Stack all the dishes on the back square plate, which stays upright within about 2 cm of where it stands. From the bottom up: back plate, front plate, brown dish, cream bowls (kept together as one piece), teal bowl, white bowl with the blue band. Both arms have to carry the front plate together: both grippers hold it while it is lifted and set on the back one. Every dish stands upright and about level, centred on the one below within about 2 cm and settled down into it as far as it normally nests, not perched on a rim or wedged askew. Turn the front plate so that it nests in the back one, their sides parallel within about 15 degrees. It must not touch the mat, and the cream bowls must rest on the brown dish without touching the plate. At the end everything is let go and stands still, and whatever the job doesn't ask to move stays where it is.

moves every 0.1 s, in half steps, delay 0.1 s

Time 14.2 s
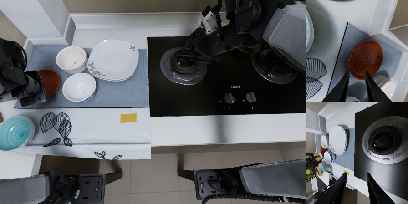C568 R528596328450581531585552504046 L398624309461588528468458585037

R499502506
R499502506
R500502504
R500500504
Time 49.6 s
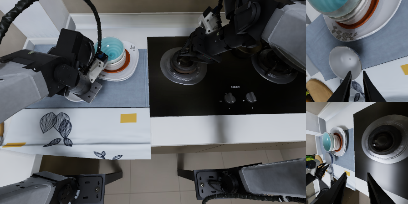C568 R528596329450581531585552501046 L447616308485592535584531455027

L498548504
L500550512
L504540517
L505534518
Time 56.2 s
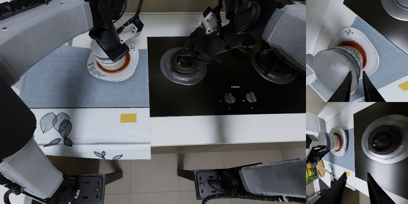C568 R528596329450581531585552501046 L470609340499594534563527428026

L504450483493498500500
L501422464493498500507
L497410443491498501507
L487418404489496502515
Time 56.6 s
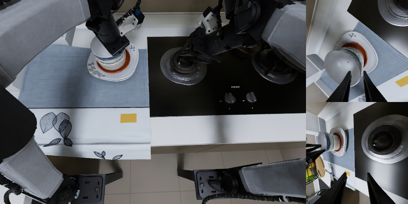C568 R528596329450581531585552501046 L471601341499594535563528427031

L481416384491496501512
L482436398493496500509
L482466419489494502500
L485498450488494503500
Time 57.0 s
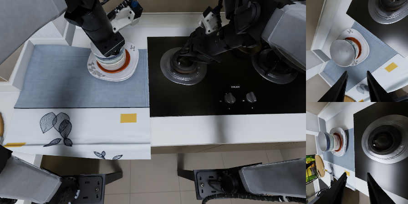C568 R528596329450581531585552501046 L471587329501593537562528427045

L486518466483494504500
L487516473486494504500
L490512478489494502500
L492510479491494501500
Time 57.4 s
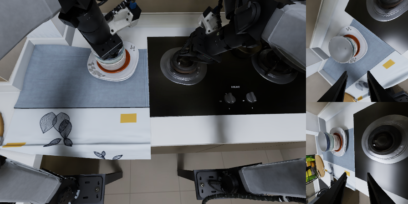C568 R528596329450581531585552501046 L470587326500594535562527427046

L492510479491496501500
L491508482491496501500
L494504487494498502500
L496500493
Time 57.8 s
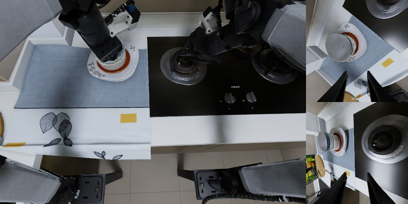C568 R528596329450581531585552501046 L469589324499595532563525427046

hold
hold
hold
hold
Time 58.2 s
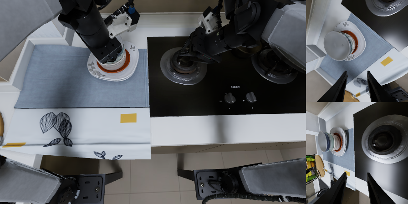C568 R528596329450581531585552501046 L469589323498595530564524427046

L501496502
hold
hold
hold
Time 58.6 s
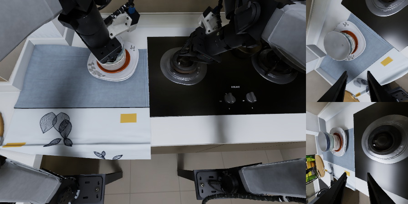C568 R528596329450581531585552501046 L469589323498595530564524427046

hold
hold
hold
hold
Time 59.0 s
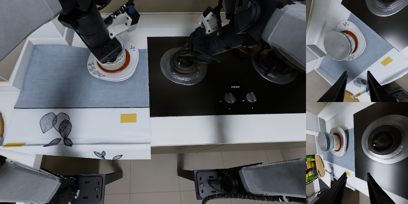C568 R528596329450581531585552501046 L469589323498595530564524427046

hold
hold
hold
hold
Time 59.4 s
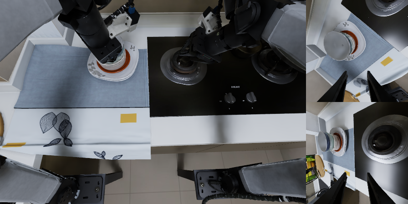C568 R528596329450581531585552501046 L469589323498595530564524427046

done
